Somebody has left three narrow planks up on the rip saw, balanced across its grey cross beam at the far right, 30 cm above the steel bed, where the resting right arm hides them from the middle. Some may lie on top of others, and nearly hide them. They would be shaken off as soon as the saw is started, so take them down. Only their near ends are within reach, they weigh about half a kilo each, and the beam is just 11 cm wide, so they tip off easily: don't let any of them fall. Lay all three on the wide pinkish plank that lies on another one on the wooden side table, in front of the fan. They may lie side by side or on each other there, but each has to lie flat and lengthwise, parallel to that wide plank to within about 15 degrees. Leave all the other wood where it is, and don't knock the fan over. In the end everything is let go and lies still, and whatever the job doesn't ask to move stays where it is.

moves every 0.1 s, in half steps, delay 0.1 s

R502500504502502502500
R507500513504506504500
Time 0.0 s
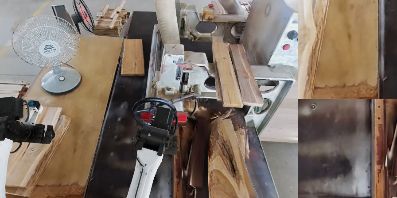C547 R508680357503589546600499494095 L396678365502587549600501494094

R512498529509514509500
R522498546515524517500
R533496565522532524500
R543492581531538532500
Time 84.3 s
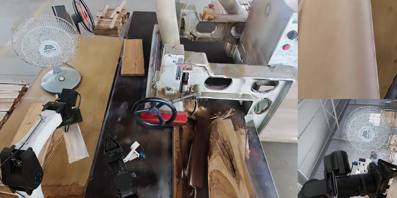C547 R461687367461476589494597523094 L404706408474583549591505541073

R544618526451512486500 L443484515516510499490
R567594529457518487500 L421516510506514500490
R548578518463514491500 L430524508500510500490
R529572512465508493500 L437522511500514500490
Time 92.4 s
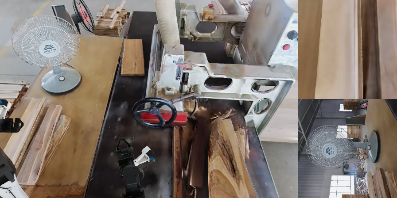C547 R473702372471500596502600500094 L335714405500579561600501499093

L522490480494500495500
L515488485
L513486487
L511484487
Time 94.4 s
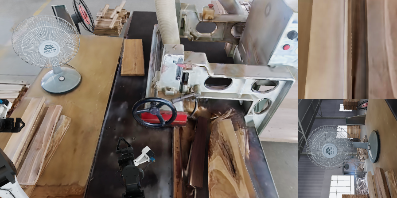C547 R473702372471500596502600500094 L338713403502581559600499499093

hold
hold
hold
hold
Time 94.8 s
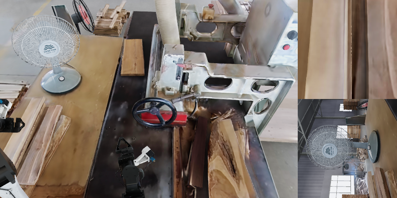C547 R473702372471500596502600500094 L338713403502581559600499499093

hold
hold
hold
hold
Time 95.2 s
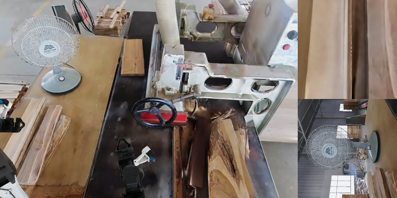C547 R473702372471500596502600500094 L338713403502581559600499499093

done
